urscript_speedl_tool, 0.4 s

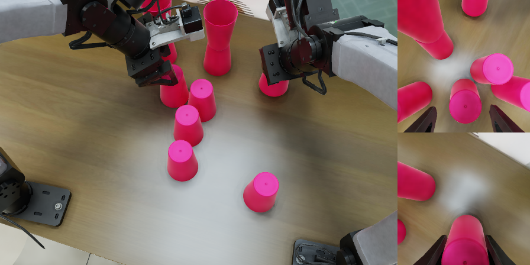R 150 628 420, -13 88 45, 96 0 27, 50. L -62 597 398, 49 87 9, 22 -2 -98, 64. Camera 705, -1 92 40, 100 1 0

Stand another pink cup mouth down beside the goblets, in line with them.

speedl(in_tool([0.008, 0.012, 0.026, -0.01, -0.01, 0.00]), a=5) # right
rq_move(122) # right
speedl(in_tool([0.000, -0.001, 0.000, 0.00, 0.00, 0.00]), a=5) # left
rq_move(79) # left
